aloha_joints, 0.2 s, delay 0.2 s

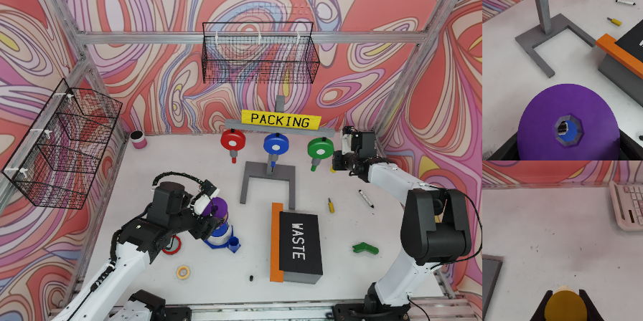R joints 0 102 68 -10 1 0, 487 -302 132, 72 0 -69, 0 -100 0, 24. L joints -22 54 40 -28 20 16, 249 143 185, 52 -57 -64, -73 -68 2, 77. Camera -114 67 872, 63 -1 -78, -2 -100 0
[-0.383, 0.951, 0.701, -0.492, 0.352, 0.281, 0.80, 0.006, 1.779, 1.190, -0.173, 0.009, 0.004, 0.25]

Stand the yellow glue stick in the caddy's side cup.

[-0.392, 0.943, 0.697, -0.465, 0.309, 0.259, 0.38, 0.006, 1.779, 1.190, -0.173, 0.009, 0.004, 0.00]
